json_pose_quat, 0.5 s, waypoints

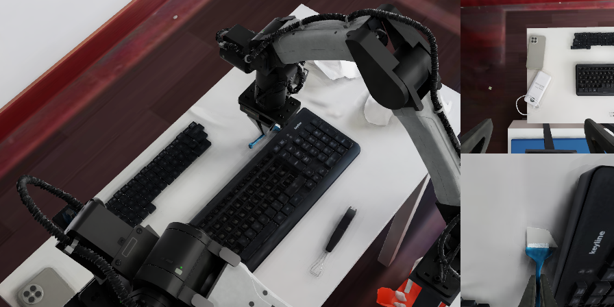R 419 -218 25, -2 5 -100, -100 -7 2, 5. L 280 276 355, 47 1 -88, -1 -100 -2, 94. Camera -56 451 1204, 35 -41 -84, -76 -65 0
{"right": {"position": [0.419, -0.218, 0.025], "rotation": [0.012, -0.732, 0.680, 0.025], "gripper": 0.005}, "left": {"position": [0.280, 0.276, 0.355], "rotation": [0.008, -0.970, 0.005, -0.244], "gripper": 0.094}}

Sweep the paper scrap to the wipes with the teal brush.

{"right": {"position": [0.417, -0.273, 0.018], "rotation": [0.007, -0.732, 0.681, 0.014], "gripper": 0.000}, "left": {"position": [0.279, 0.276, 0.356]}}
